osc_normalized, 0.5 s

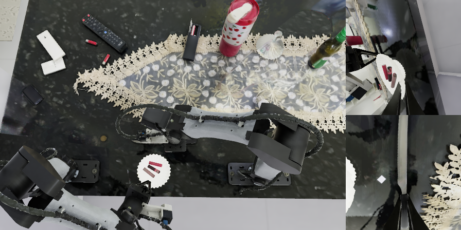R 104 -29 13, 0 8 -100, 100 4 0, 12. L -41 49 28, 63 -33 -70, -63 29 -71, 10. Camera -73 -24 886, 29 0 -96, 1 -100 1

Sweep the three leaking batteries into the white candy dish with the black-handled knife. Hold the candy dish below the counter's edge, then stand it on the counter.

[0.008, 0.003, 0.012, 0.005, -0.002, 0.004, 0.32, -0.005, -0.006, 0.014, -0.016, -0.003, 0.010, 0.52]
